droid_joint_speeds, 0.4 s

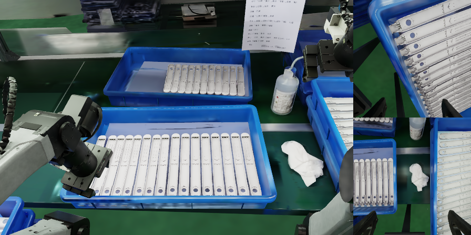R joints -12 77 99 -84 -6 -11, 275 -294 354, 48 0 -88, -1 -100 0, 93. L joints -13 46 39 -66 -2 -85, 154 220 151, 29 -3 -96, 91 -29 29, 70. Camera -247 -25 701, 75 8 -66, 6 -100 -6

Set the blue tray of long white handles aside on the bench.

[0.00, 0.00, 0.00, 0.00, 0.00, 0.00, 0.00, -0.14, -0.03, -0.33, 0.28, -0.07, -0.42, 0.25]
